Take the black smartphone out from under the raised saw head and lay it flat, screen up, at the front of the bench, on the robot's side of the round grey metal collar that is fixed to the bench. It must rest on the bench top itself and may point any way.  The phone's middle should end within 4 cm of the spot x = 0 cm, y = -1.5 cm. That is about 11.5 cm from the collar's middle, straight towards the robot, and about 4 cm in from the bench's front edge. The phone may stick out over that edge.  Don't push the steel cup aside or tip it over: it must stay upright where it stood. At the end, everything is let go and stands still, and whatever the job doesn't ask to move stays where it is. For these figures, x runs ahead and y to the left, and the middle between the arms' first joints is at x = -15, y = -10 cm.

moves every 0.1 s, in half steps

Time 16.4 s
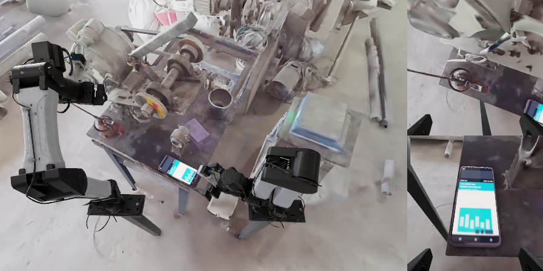C560 R498714325420547538542496591094 L407643371502587550600501495094

R534456487
R527498495496506493500
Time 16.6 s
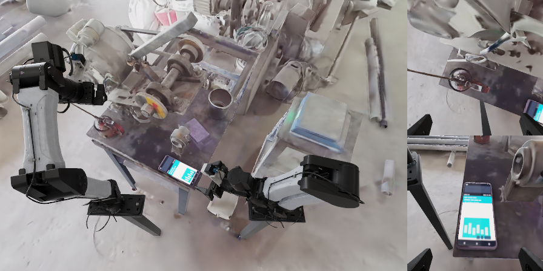C560 R500705323418542538541497591094 L407643371502587550600501495094

R518524500496506489500
R511516502497506495500
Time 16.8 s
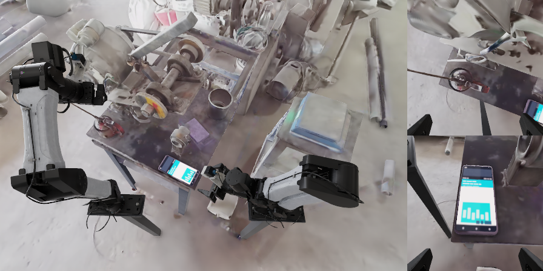C560 R502710322421549537541496591094 L407643371502587550600501495094

R499484506501504506500
R491472508504504511500
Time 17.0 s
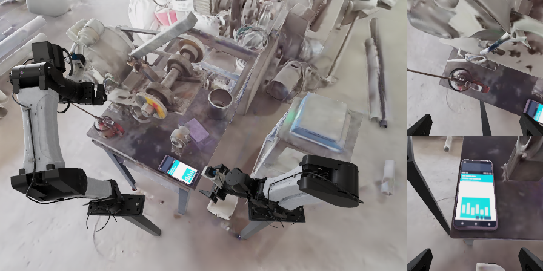C560 R503711322422551537541496591094 L407643371502587550600501495094

R489472508504504511500
R489476508504504509500
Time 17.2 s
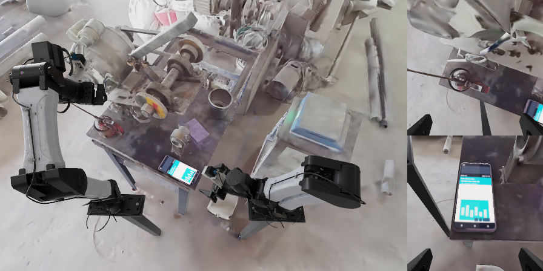C560 R503710322422550538542496591094 L407643371502587550600501495094

R491480506502502510500
R491482504502500508500
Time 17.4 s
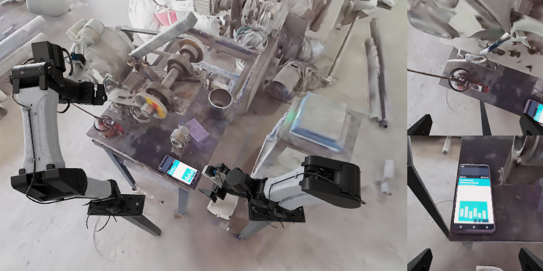C560 R503710322422549539543496590094 L407643371502587550600501495094

R490484502502500508500
R494490501
